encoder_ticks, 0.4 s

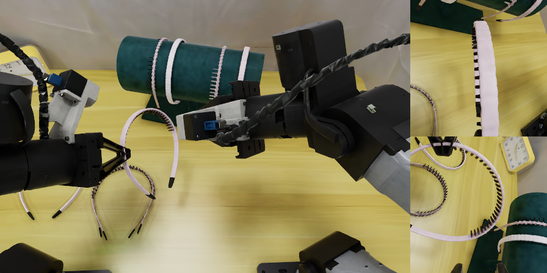R joints 25 52 46 -35 -34 -72, 204 -32 227, 33 77 -54, 79 8 61, 26. L joints -24 36 42 -51 22 -24, 165 88 204, 46 -61 -65, -31 -79 53, 6. Camera -58 -21 592, 54 -4 -84, -4 -100 2
2328,2642,2575,1647,1656,1228,26,1775,2459,2530,1473,2298,1774,6

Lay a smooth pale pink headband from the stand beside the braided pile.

2328,2642,2575,1647,1656,1228,26,1771,2463,2534,1490,2303,1770,0
